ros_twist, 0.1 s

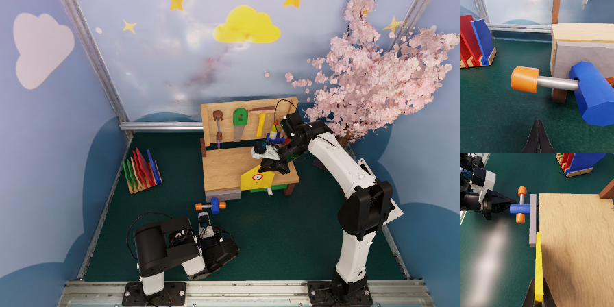R 345 -51 239, -7 69 -72, 99 11 2, 6. L 238 157 60, 96 22 -18, 23 -97 0, 0. Camera -124 68 897, 63 -1 -77, -1 -100 1

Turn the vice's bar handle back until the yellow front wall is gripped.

right_twist: {linear: {x: 0.001, y: 0.030, z: 0.001}, angular: {x: 0.00, y: 0.00, z: 0.00}}
right_gripper: {position: 0.000}
left_twist: {linear: {x: 0.000, y: 0.000, z: 0.000}, angular: {x: 0.00, y: 0.00, z: 0.00}}
left_gripper: {position: 0.000}
